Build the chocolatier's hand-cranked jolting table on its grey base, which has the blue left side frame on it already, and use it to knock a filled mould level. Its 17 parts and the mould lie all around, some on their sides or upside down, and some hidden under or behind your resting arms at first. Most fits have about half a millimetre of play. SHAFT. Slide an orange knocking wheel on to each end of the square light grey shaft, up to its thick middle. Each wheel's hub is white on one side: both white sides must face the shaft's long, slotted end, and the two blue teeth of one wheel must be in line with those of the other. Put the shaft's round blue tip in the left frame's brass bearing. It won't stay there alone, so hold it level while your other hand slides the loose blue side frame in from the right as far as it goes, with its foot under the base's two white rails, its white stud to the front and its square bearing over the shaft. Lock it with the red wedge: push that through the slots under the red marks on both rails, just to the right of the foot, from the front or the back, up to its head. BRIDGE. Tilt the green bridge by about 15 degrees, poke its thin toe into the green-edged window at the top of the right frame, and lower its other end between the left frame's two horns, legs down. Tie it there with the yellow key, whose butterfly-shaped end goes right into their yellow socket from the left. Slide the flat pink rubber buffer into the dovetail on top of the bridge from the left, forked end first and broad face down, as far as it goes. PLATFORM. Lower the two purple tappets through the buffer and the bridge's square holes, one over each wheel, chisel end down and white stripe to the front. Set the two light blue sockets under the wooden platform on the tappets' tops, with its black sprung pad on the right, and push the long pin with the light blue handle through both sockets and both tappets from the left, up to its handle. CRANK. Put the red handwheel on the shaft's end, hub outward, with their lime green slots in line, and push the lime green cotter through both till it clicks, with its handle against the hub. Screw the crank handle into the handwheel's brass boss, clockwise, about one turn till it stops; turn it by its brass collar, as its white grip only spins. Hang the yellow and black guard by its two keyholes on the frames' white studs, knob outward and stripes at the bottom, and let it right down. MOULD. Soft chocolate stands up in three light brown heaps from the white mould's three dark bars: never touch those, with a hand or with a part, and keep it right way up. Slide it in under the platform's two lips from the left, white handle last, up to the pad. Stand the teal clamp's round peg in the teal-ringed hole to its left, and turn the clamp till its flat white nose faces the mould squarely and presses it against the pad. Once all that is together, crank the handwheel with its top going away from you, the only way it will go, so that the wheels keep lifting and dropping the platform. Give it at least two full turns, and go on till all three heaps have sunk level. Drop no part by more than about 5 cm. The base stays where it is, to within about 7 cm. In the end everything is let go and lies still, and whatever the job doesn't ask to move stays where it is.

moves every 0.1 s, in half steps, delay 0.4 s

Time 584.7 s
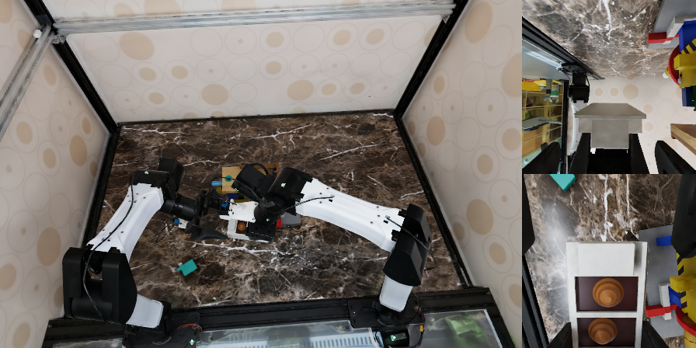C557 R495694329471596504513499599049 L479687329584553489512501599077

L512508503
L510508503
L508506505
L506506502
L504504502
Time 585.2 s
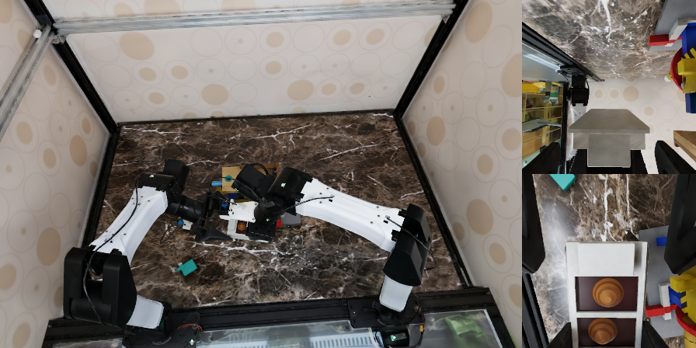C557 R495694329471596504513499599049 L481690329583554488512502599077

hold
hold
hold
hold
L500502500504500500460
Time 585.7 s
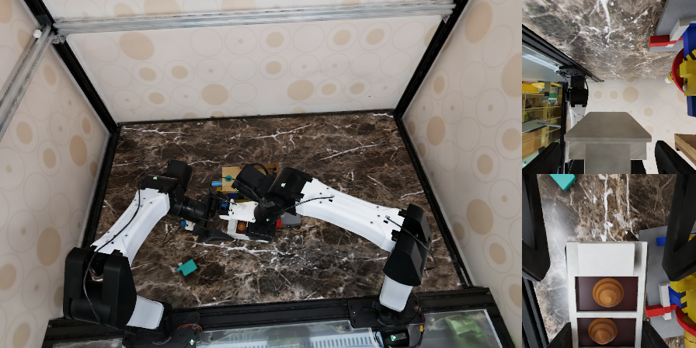C557 R495694329471596504513499599049 L482690329583554489512502599077

L500500500502500500460
L500500500502500500460
L500500502502500500460
L500500502502500500460
L500500502502500500460
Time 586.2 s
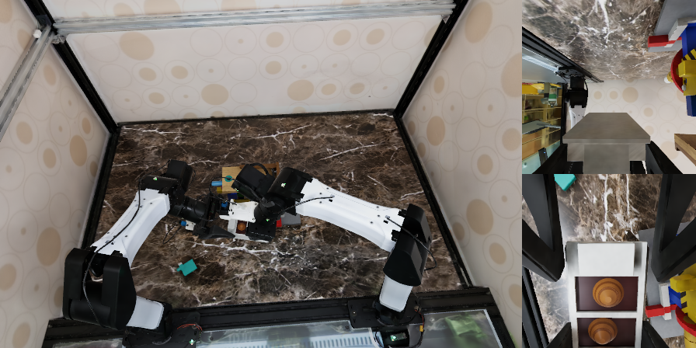C557 R495694329471596504512499599049 L482690329583554490512501599050

hold
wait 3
R500500502500500500514
R500500500500500500513
R502492500500500500512
R506486500 L500498496
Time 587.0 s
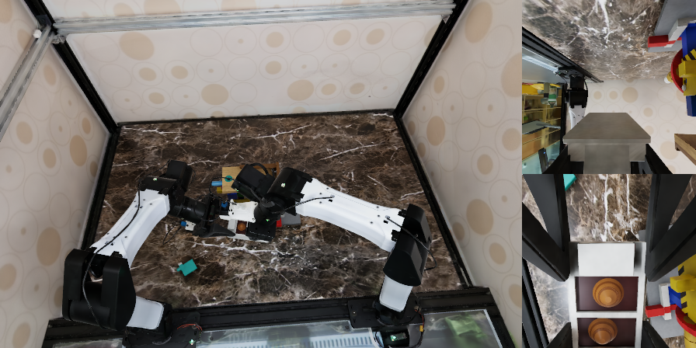C557 R495694329471596504512499599049 L482690329583554490512501599050

R514460499 L502496496
R524442496 L502496496
R522450496 L502496496
R521472491 L502496496
R521494491496500494500 L502496496
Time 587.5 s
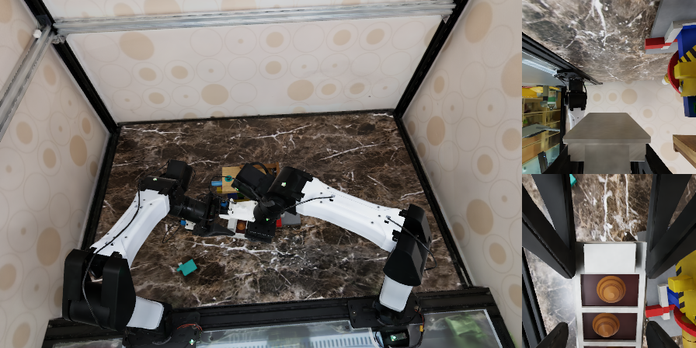C557 R494692329471596505512499599061 L482691330583555491512499599050

R519498493 L502496496
R512496497 L502496496
R510494499 L502496498
R508494501 L502496498
R506494500
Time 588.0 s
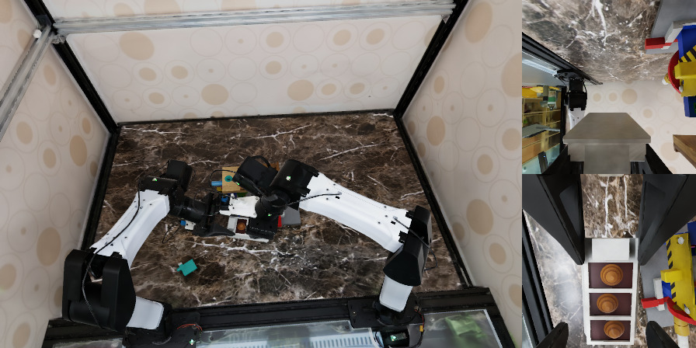C557 R496687328471596504512499599061 L482691330583555491512499599050

R504492502
R502492502
R500494500
R500494500
hold
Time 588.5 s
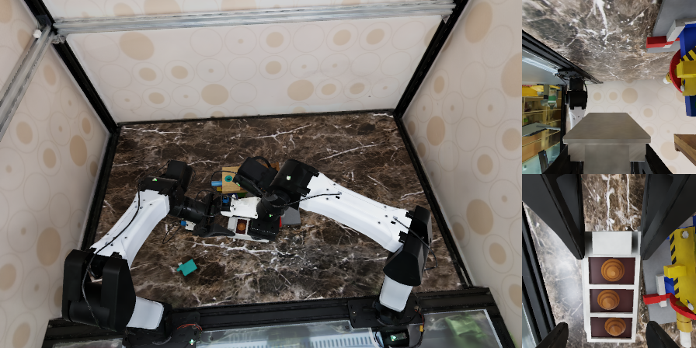C557 R497687328473596504512500599061 L482691329583555490512500599050

hold
hold
hold
R506490506500502506500
R513480513497506510500
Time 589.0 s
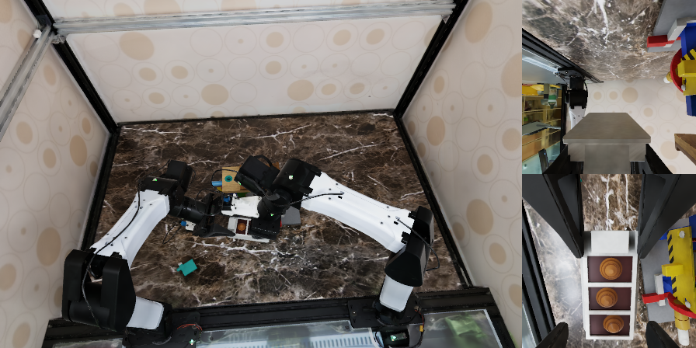C557 R497686328472596504512500599061 L482690329583554490512500599050

R534466526494514524500
R553460538492522535500
R575466545493526550500 L489478513498496500490
R581470550496528560500 L478456525496492498490
R580484554504528560500 L461418539494484498490
R574492559514528557500 L443398548490478495490
R576506561523526550500 L427406563488476495490
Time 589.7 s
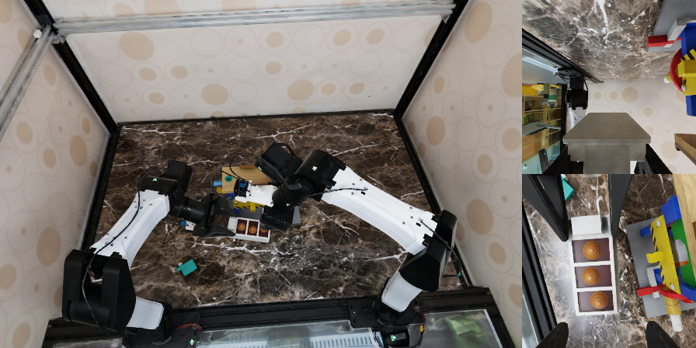C557 R508679334459591506525505597061 L482690329583554490512501599050

R582516564531526544500 L419422573486478495490
R588524556537528539500 L414468588488482497490
R595528551544528535500 L413500596492486499490
R572520537540520527500 L433530575494490500490
R550510532537514521500 L452544555498494502490
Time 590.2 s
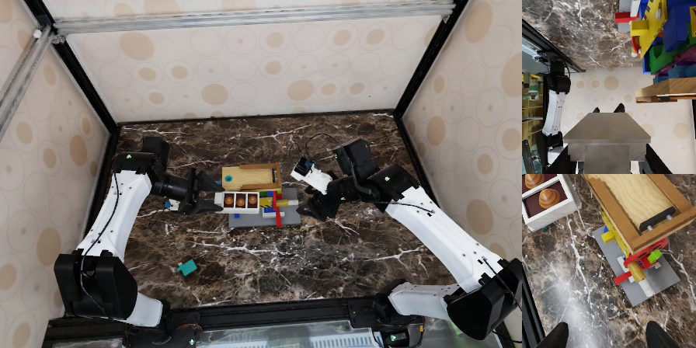C557 R531680344437573525547511588061 L471669343585552504497498600050

R514498523527502512500 L476544522
R497498516518498507500 L489540513
R493498514510496505500 L491534509
R493504510506498504500 L491528507
R493508508 L491520507
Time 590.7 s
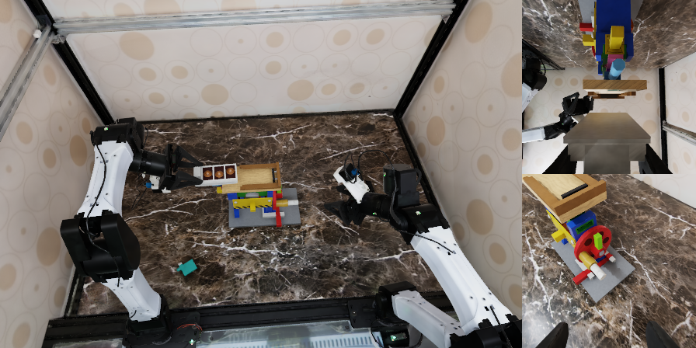C557 R548685349434556550562503579061 L460671358585552509489501599050

R496512506 L492518505
R498510506 L492518503
R498506504 L492518503
R498504504 L492518503
R500504502 L492514503
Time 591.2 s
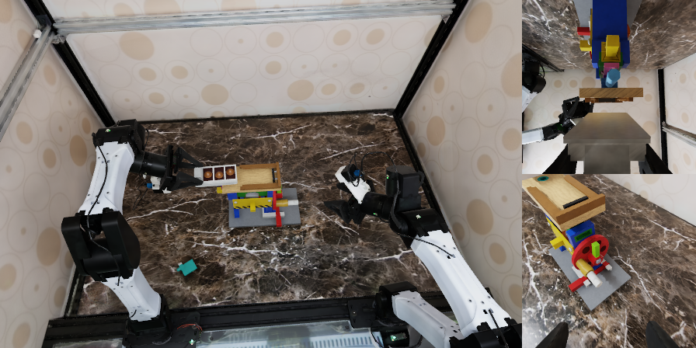C557 R547684350432552551560500580061 L460673358585552510489500599050

R500504500 L494512504
R500504498 L496508502
L498504500
hold
hold
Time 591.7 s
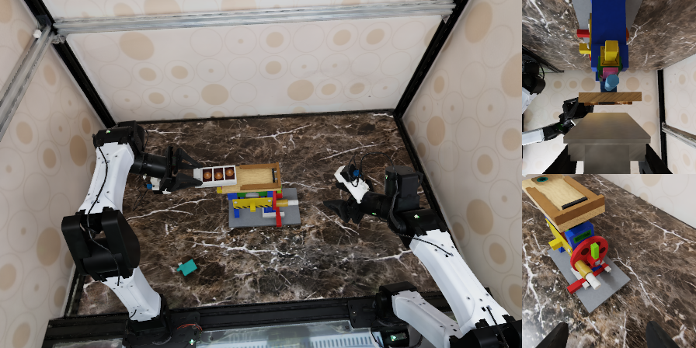C557 R547685351432552552560500580061 L459675359585552510488500599050

hold
hold
hold
hold
hold
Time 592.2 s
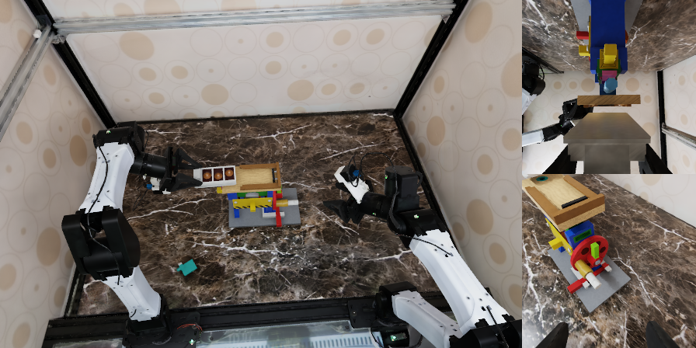C557 R547685351432552551560500580061 L459675359585552510489500599050

L504506500498500498490
L508512501
L508512501
L512512503
L514510505
L514506503
L516504503
L520502503
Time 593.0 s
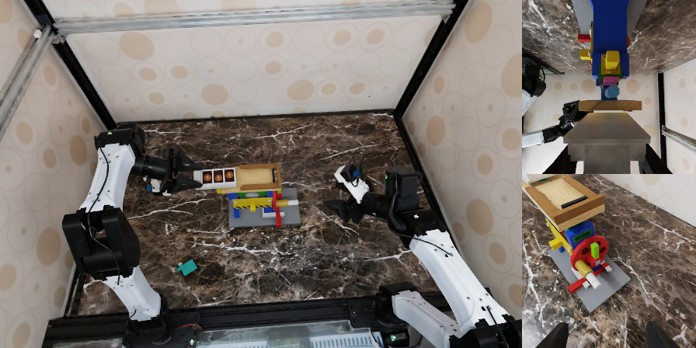C557 R547685351432552551560500580061 L459677359584553509489501599050

L520500501
L518500501
L514498499
L512498499
L512498497
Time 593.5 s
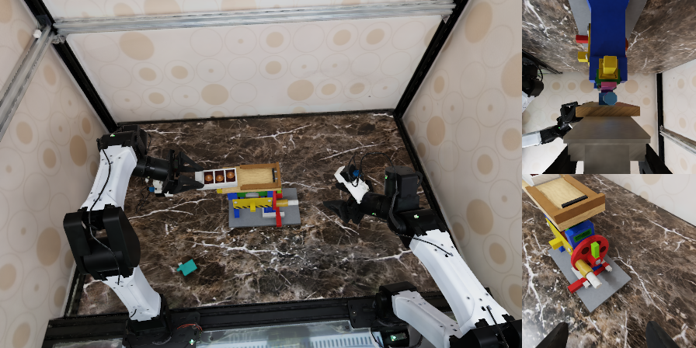C557 R547685351432552551560501580061 L460679360585551510488502599050

L510498497
L510498497
L508496495
L504496494
L500496496
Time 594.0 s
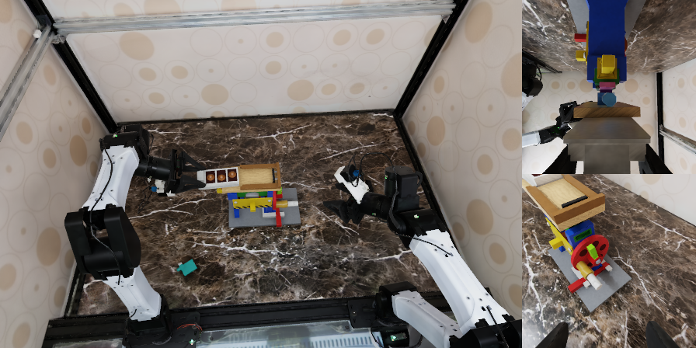C557 R547685351432552551560501580061 L461679360585551510488502599050

L498498496
hold
hold
hold
hold
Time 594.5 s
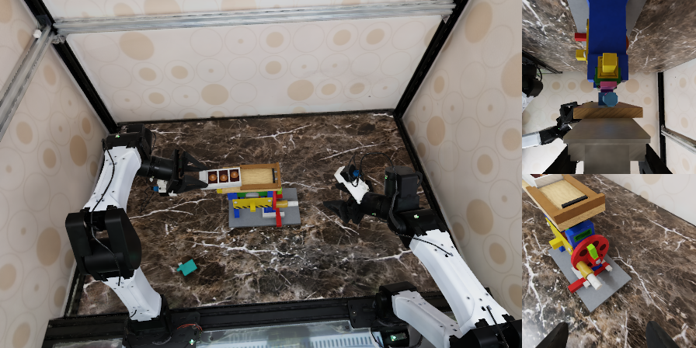C557 R547685351432552551560501580061 L462679360585551510488501599050

hold
L502500498
L506500496
L510502499500502500490
L514502501
L518502505500504498490
L520502507
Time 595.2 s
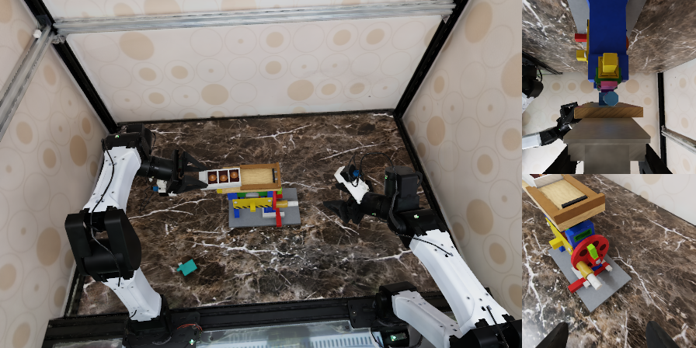C557 R547685351432552551560501580061 L462679359585552510488501599050

L519502509
L523502510500506498490
L529504512500506496490
L500500500500500500490
L500500500
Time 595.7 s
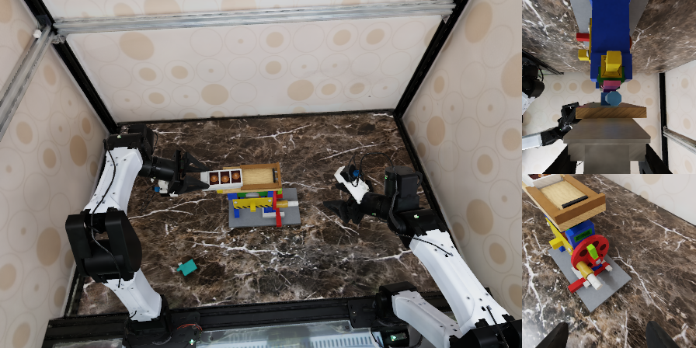C557 R547685351432552551560501580061 L463679359585552509489501599050

hold
hold
L504500500
hold
L502502502
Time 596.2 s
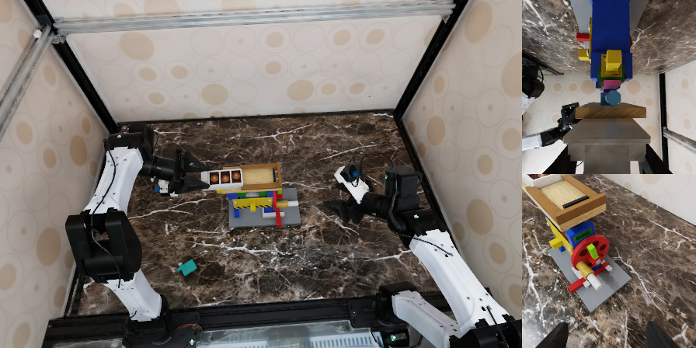C557 R547685351432552551560501580061 L463679359584553509489501599050

L500504506500500496490
L500504506
L500502506
L502502504
L504502504
L506502506
L508502507
L512502507
L516502507
L521504510500504496490
L527504510502506496490
L529504510502506496490
L533504512502508494490
L500500500500500500490
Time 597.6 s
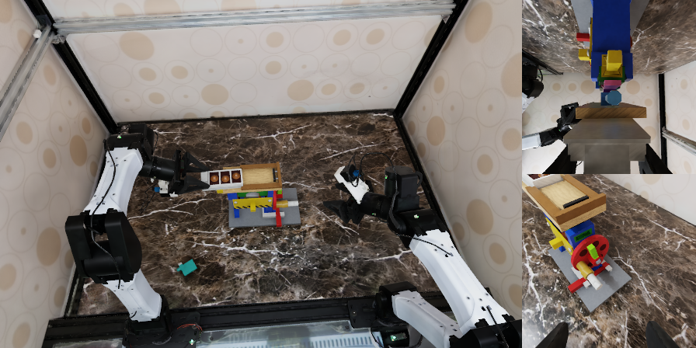C557 R547685351432552551560501580061 L463679359584553509488502599050

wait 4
L500502506
L499502510
L499502510
L499502510
L501502510
L503502510
L505502510
L507502511
L511502511
L515502511502502500490
L521502512502504498490
L525504510
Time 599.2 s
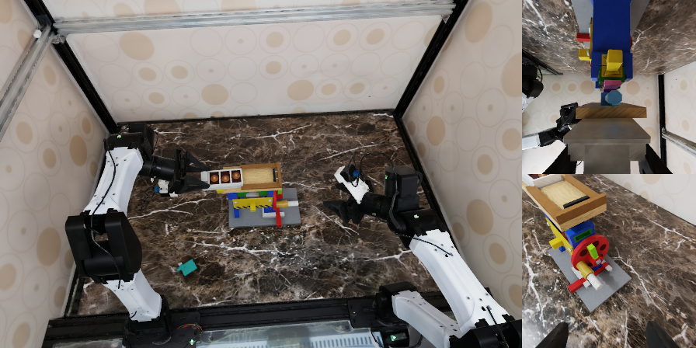C557 R547685351432552551560501580061 L463678359584553509488502599050

L527504510502506498490
L533504510502506496490
L500500500500500500490
hold
L500500500
hold
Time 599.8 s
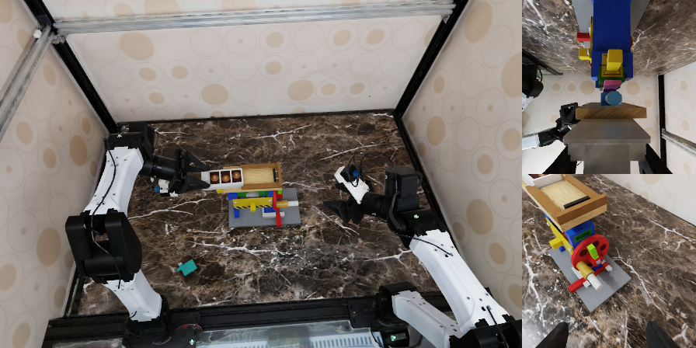C557 R547685351432552551560501580061 L463678359584554509488502599050

L498500502
L496500502
L494500504
L492500505
L492500505
L494500506
L496500504
L496500504
L496500504
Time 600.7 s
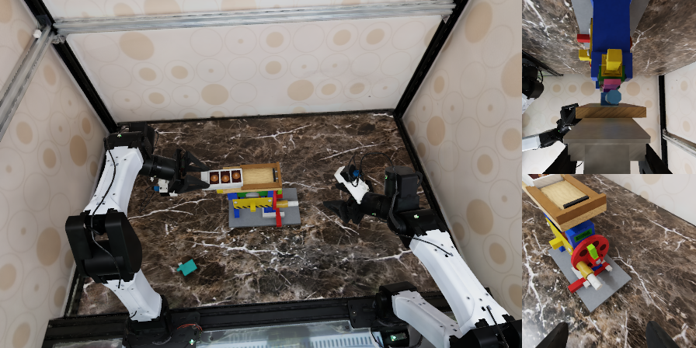C557 R547685351432552551560501580061 L463678359584554509488502599050

L496500504
L496500504
L498498504
hold
hold
hold
